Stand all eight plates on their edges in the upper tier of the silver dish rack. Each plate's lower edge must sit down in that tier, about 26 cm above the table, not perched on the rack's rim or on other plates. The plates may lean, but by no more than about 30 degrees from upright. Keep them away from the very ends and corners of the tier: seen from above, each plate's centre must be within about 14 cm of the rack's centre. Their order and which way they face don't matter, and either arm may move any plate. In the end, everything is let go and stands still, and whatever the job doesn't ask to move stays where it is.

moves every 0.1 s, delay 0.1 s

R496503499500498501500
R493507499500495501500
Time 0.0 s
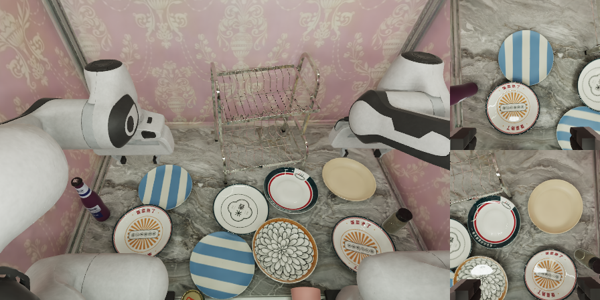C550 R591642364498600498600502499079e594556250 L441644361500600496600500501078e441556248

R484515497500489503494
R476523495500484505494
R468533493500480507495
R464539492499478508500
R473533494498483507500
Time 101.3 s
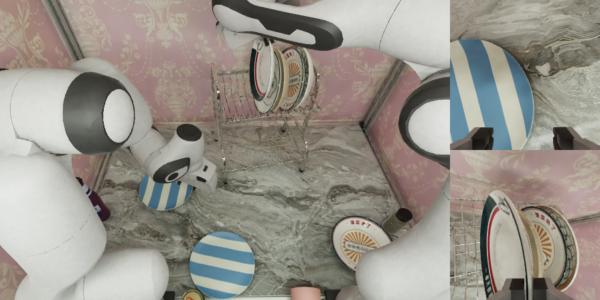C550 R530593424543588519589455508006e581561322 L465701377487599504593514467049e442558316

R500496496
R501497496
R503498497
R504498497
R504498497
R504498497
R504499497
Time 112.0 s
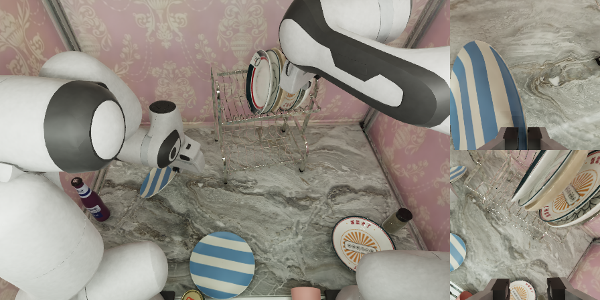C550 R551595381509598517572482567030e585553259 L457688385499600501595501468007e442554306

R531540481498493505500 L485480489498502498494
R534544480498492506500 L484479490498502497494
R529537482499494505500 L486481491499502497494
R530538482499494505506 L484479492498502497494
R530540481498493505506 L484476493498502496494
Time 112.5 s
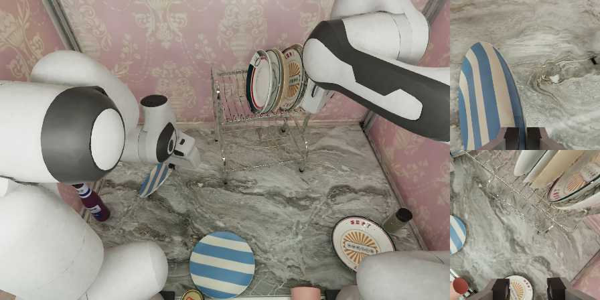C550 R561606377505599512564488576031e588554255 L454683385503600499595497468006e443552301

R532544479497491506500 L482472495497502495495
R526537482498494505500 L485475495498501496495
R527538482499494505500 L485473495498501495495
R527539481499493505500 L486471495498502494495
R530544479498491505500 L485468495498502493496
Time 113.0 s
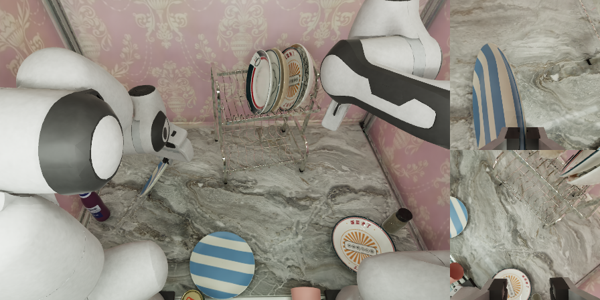C550 R571617374501600506555494583034e591555253 L450677386507600497595492468005e444551297

R525537481499494505500 L487472494499502494496
R525539481498494505505 L489468495499502494497
R525540481498493504505 L490465494499502494497
R528544480497492504500 L490459496500501493497
R523537483499494503500 L492465496501501494497
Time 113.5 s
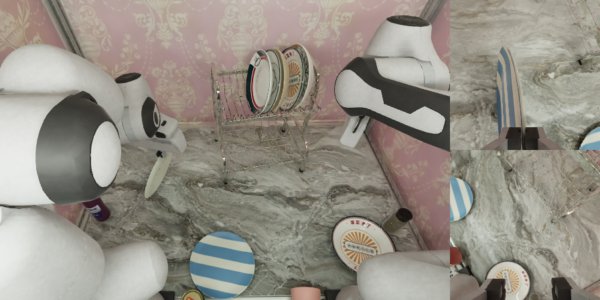C550 R580628370497600500545502589038e593555252 L446669387513599493594486469003e444551293

R524540484498494502500 L494461496501501495497
R525542485498492501500 L496458495501501495497
R528547485497491501500 L498453495501501494497
R531553485496490500506 L500447496502500495497
R532556486495490500506 L501444496503500495497
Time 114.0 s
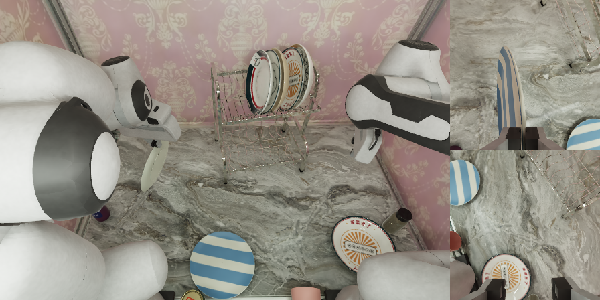C550 R587639366493600495534507594039e595555253 L445658389516598492594482471003e445550288

R530556488494490499500 L503446496503499495497
R528556489494490499500 L505445495503498496497
R527557490494490499500 L507444495502498496497
R525553490494491499500 L508447495502497496497
R525553489494492499500 L510445495502496496497
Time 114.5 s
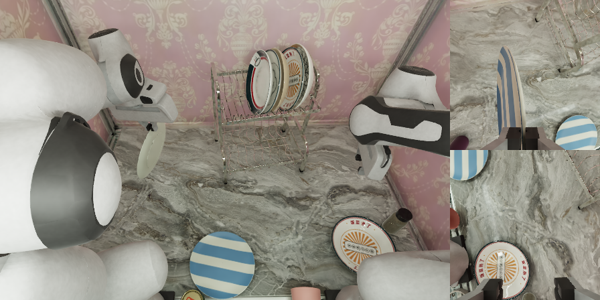C550 R596655363493599487520514597042e596552261 L445641391518598494594481473003e447550281

R524552489495492498500 L511445495503496496497
R523550489495493498500 L512446494503496496497
R522549488495493498505 L515445494503496496497
R521548487495493498505 L517444494502496497497
R521546487496494498500 L519445494502497497497
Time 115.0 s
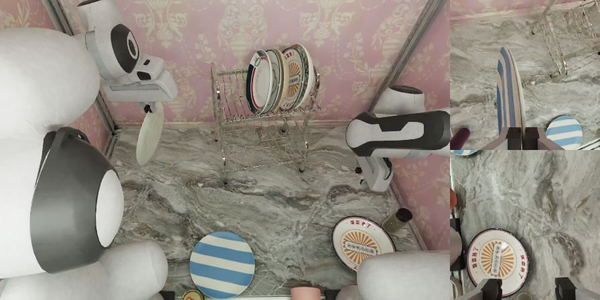C550 R602669362496598480510520597044e597550275 L447624392519598497596481478003e449550276

R519545486497494499500 L522445493502497497497
R518543485497495499500 L525446493502497496497
R517542485497495499500 L528446493503497496497
R516540484497496498500 L531446492503497496497
R514538484498497499500 L533447492503497497497
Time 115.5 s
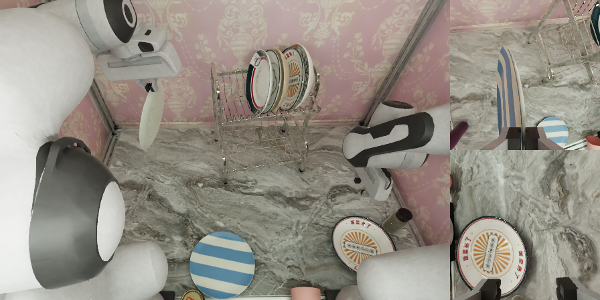C550 R606681361498597476502524597045e597550287 L452607393520598500597480483003e450550274

R513537483498498499500 L534448491502497497497
R511529484 L528460490502499497497
R510527484 L529461490502499497497
R508526484 L531461490501499496497
R508527483 L535456490501498496497
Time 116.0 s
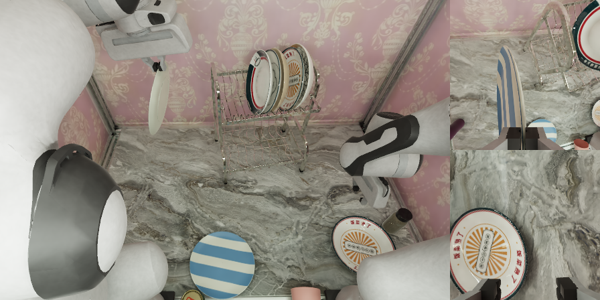C550 R607690360500596474499526596045e597551297 L460592394520598503597481488003e450551273

R507523483 L531463490501499497497
R507522483 L533463491502499497497
R507521484 L535462491501499497497
R506521484 L539459491501499496497
R506518484 L533466492501500496497
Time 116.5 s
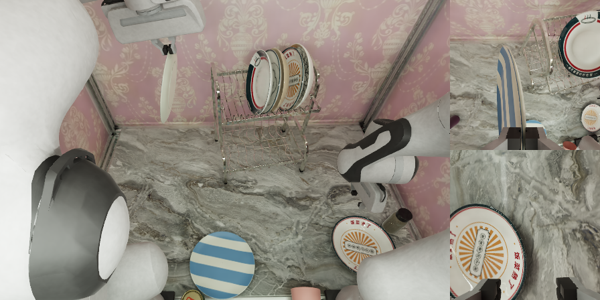C550 R608695359500596473499527596045e597552302 L468580393519598505598481493003e451551273

R506515484 L535466494501500496497
R506511485 L538466495500500496497
R506509486 L542463496500500496497
R505508487 L536469496499501496497
R505508487 L539470497500500496497
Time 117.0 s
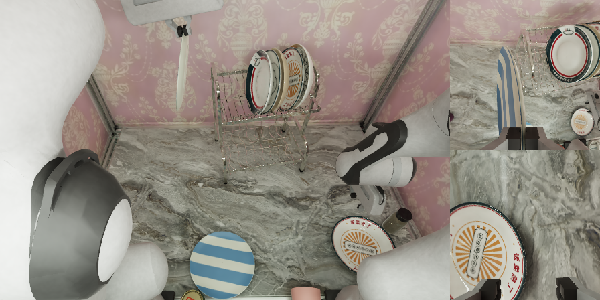C550 R608698358501596473499527596045e597553305 L480568392520598509598481497003e452551275

R505507487 L541471498500500497497
R503505491 L546469499500499497497
R502502496 L538475497
L540480500500500499497
L542484504500499499497
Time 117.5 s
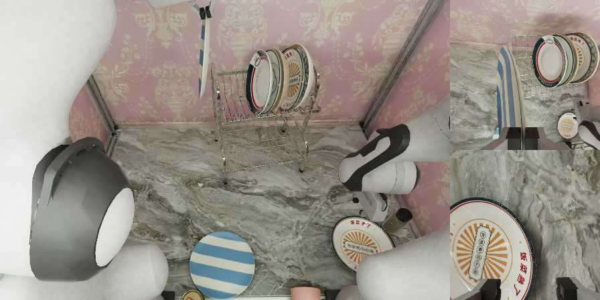C550 R609700354500596474500526596045e597553305 L491561394522597511598478502003e451550280

L547487506501498500497
L549497510501498500497
L548507514502499499497
L544513516502499499497
L539521517502499499497
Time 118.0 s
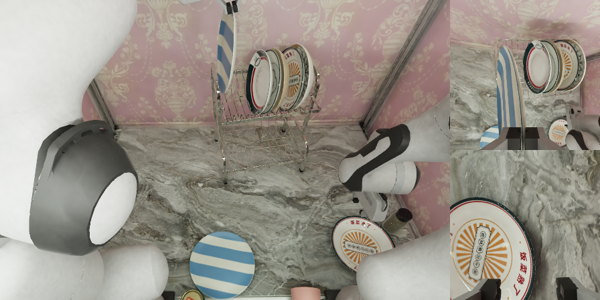C550 R609700354500597474500526597045e597553305 L505561398521597513597478508003e451551288

L535524517
L532524515502500499497
L530527515502500500497
L529530516502500500497
L526527513502500500497
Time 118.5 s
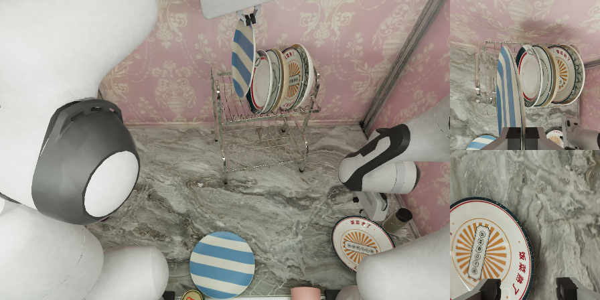C550 R610700355500597474500526597045e597553305 L515572407521597515597477512003e451552297

L524528515
L521526516502501500497
L518521514
L515517513
L513513511
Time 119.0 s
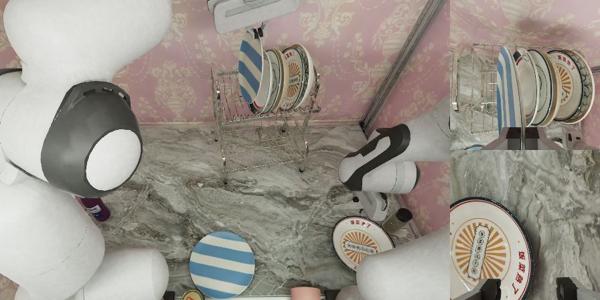C550 R610699355500597474500526597045e597553305 L522585416520597516596477514003e450554306

L511508509
L510504507
L510499505
L510497503
L509496503
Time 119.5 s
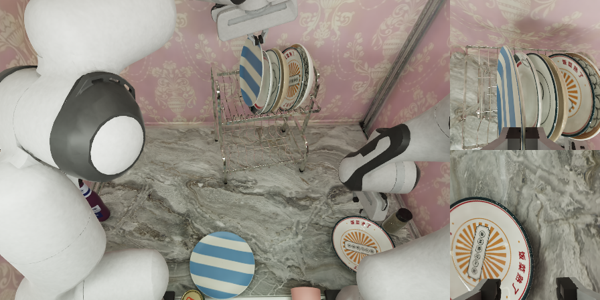C550 R610699355500597474500526597045e597553305 L522590421520597516596478515003e450556311

L509496502
L509496503
L509496503
L508494501
L508492499
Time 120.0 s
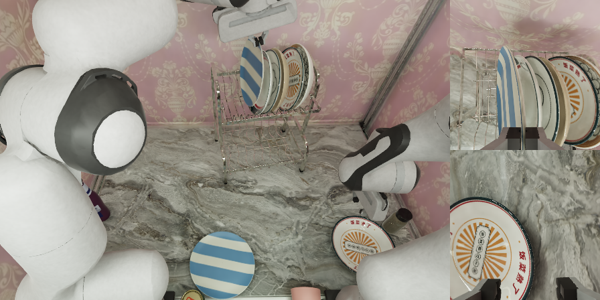C550 R610699355500597474500526597045e597553305 L523593423520597516596478514003e450557313

L507491497
L507490496
L507489495
L507489495
L505491496
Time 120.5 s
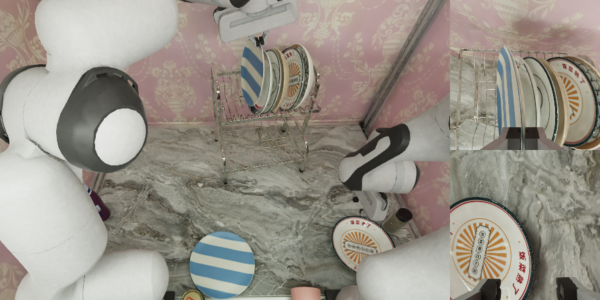C550 R609699355500597474499526597045e597553305 L524592424521597516596477514003e450557314

L503494496
L500497497
L498499498
L497500498
L497500498
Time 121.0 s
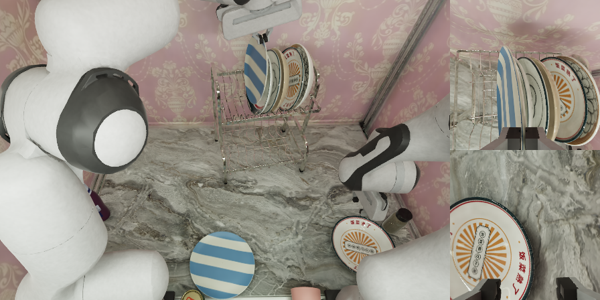C550 R609699355500597474500526597045e597553305 L526591423521596517596476513003e450557314

R500506498 L497504499
R500511497 L496508499
R500519495 L496514500
R500526495 L495520500
R500529494 L495524501
R499529493 L495524501
R498523495 L495519501
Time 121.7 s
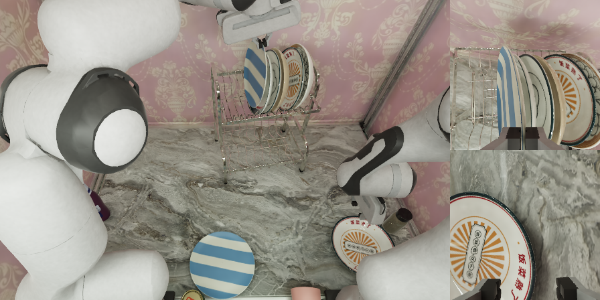C550 R610705353501596473500527596045e597555311 L526595423521596516597477513003e450557314

R497519496 L495517500
R497515497 L494514499
R497513498 L493514499
R498510499 L493511499
R498510498502501501500 L492510498
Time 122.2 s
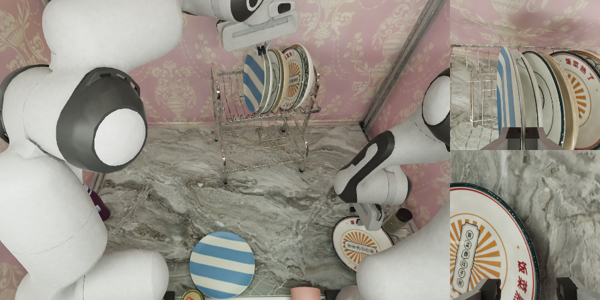C550 R610711351502596472499528596045e597558318 L525600423521597516597477512003e450557314

R498510498502501501500 L491509497
R497510498502501502500 L491509497
R497510497502501502500 L491508496
R497510498502502502500 L491507496
R498508498503502502500 L492505496
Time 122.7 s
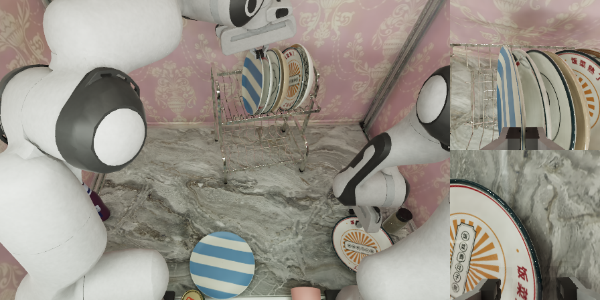C550 R610713350502596472499528596045e597559320 L524603424520597516597478512003e450557314

R499506499503502502500 L493504496
R500504499502502502500 L494503496
R500503499502502502500 L494502496
R500503499502502502500 L494502496
R500503499502502502500 L495502496
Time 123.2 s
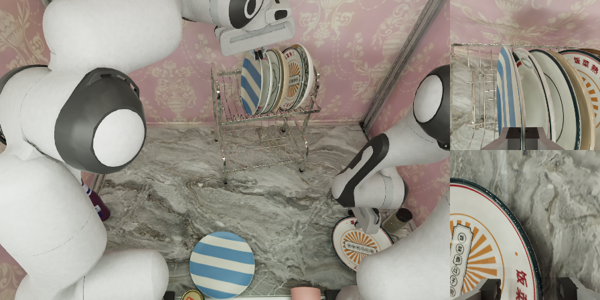C550 R609714350502596472499528596045e597560322 L524603424520597517597478512003e449557313

R500502499 L495502496
R500502498 L497501496
R500501497 L499500497
R500500498
hold
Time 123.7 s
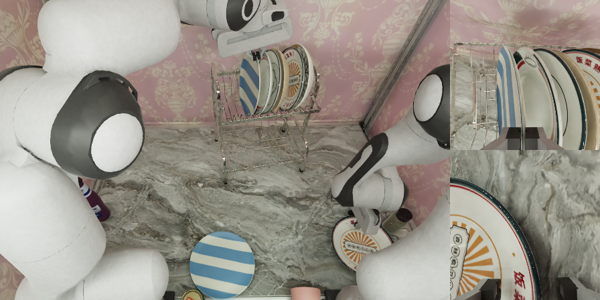C550 R610715350500596474500526596045e598560322 L522603423521596517597477512003e449556311

hold
hold
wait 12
R499498500500499500460 L501502501499500500517
R499498500500499500460 L501502502499500500517
R496492503500500500470 L500495501499500500515
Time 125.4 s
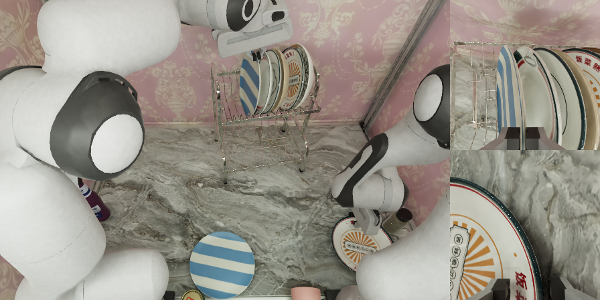C550 R609715350500596474500526596023e598560322 L522603422521596517597477512013e449556311

R494486506500500500484 L499487500
R490475512500500500484 L498471492499499501500
R486465518501500499485 L497458485
R484460522 L501463472499497502505
R485458523503501499487 L504473460500495504505
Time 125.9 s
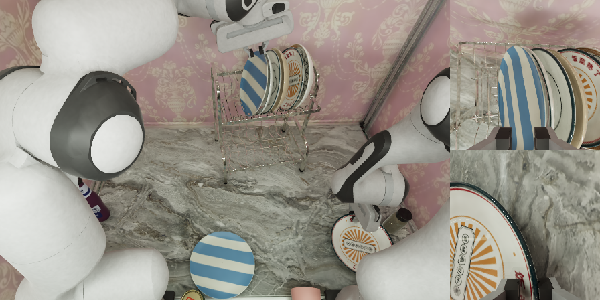C550 R607710352499596473499527596013e597558317 L522597421521597515597477513019e450556309

R487460522503501499488 L506485451500493505500
R489461521503501498490 L506503449500491506500
R490462520503501498491 L503517449499490506500
R490462520504501498492 L499528452499489506500
R493471515503501498493 L496524465500490505500
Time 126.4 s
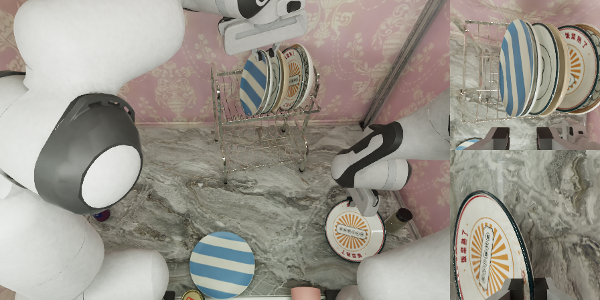C550 R603697359498598478498522598007e596552302 L526594405517598512597481517022e452553299

R494470514505502498494 L495526469502490505507
R495468513506502498494 L496528470502490504507
R495463514507502498494 L497532467502490504500
R495469510505502498494 L497526473502491504500
R496466508507502498494 L496527472503491504500
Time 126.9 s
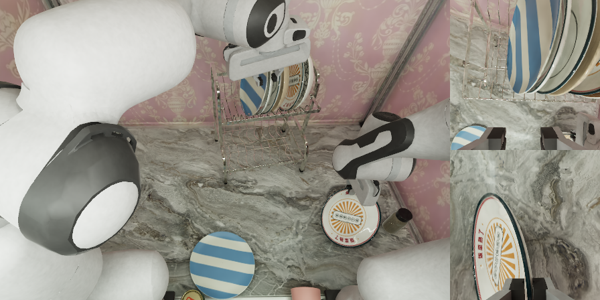C550 R600686365498599487498513599006e596550291 L527606393511599509596487525028e454551290

R496464507508502497494 L496529472503491504500
R496460506510502497494 L497533469502491504500
R497467502508501497494 L496526475503492503500
R498465500508501497494 L496528474503491503506
R500463500508501497494 L495529473503491503506
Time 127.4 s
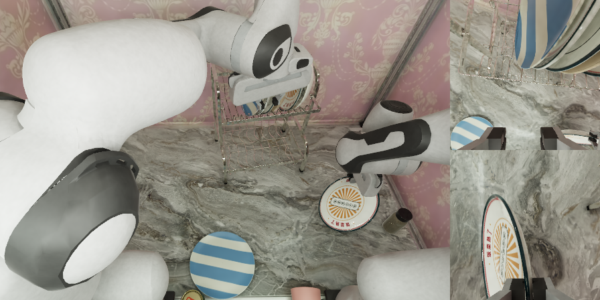C550 R599675369498600498498502600006e596550279 L528617384506600507595492531030e455551284

R500459501508502497494 L495534470502490503500
R501466500506502497494 L495526476503492503500
R499465500506503497494 L494528475503492503500
R496464500505504497494 L493529475503491503500
R494460501506505497494 L493534471502491503500
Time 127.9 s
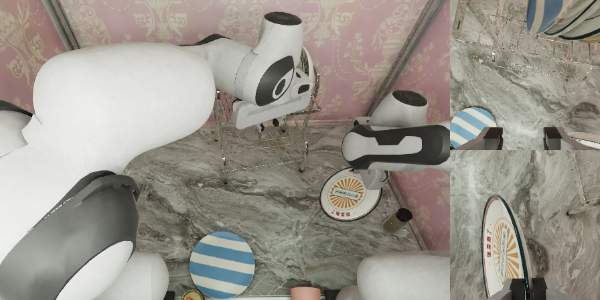C550 R598665370497600506499494600006e596551268 L528628376503600504593495537033e455551280

R495468500504505497494 L493525478503492503500
R493465501504506497494 L492527477503492503506
R490462503503508497494 L491528476503492503506
R488458504504509497494 L491533473503491503500
R484453507504510498494 L490536470502491504500
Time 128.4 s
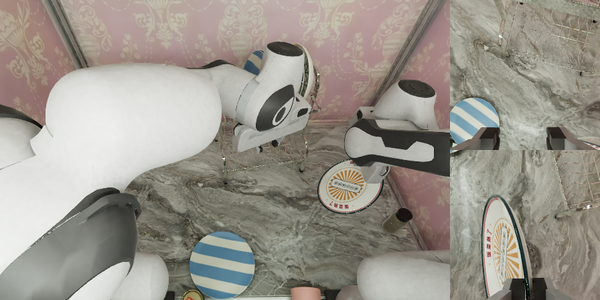C550 R595655370498599512505488599006e596553257 L528639367500600501591500542038e456551278

R482451507504511498494 L489538469502491504500
R482452507503511499494 L488536472502491503500
R480451507503512499494 L487535473503491503505
R478450508503513500494 L486535473503491503505
R479452507503513500494 L487533475503492503500
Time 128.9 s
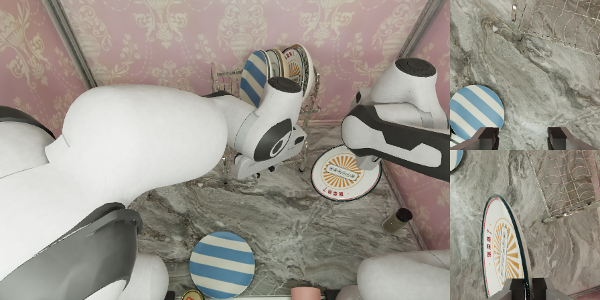C550 R588641373501599517515483597006e595556250 L526654356496600497587505549041e457551276

R477451507503514500494 L487533476503492503500
R476451507503515501494 L487532477502492503500
R476452507503514501494 L488532478502492502500
R475451507503514500494 L489532479502493502505
R474451506503515500494 L490533479501493502505
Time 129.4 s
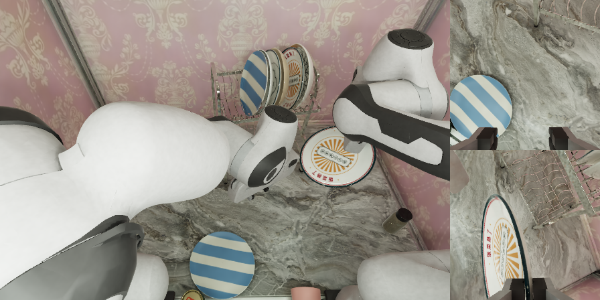C550 R579626375503598521529479593006e593557247 L522666347492600495583509555043e458552275

R474451506502515500494 L491533480500493501500
R473451506503515500494 L493534481500493501500
R473451507503516500494 L493534482500494500500
R473451508503516500494 L494534483500494501500
R473452509502516500494 L493533485500495501500
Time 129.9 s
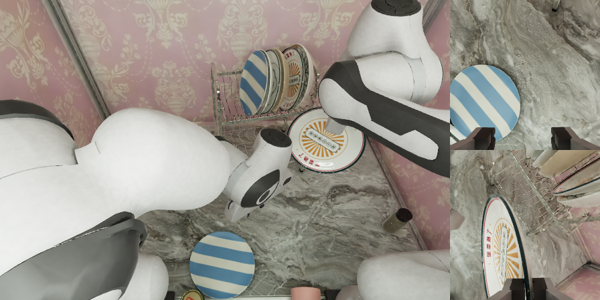C550 R568612377506597525542475587006e591558246 L519676339491599493580512559046e458552278

R473453510502516500494 L493533487500495501500
R473454512502517500494 L493532490500496501500
R481466513501513500494 L494524494500497501500
R480467515500513499494 L495524496500497500505
R478466517500514499494 L496524497501497500505
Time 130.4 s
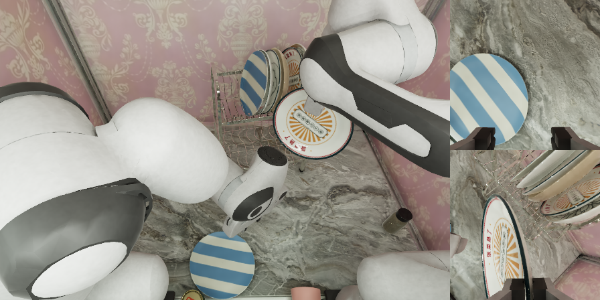C550 R557597376510595529554470579006e588558247 L517686334489599490577514562047e458552287

R474461518501516499494 L495527496501497500500
R480467517501513499494 L496522495
R480465517501513498494 L497522496
R480463517501514498494 L497522498
R477459517502516497494 L496523499
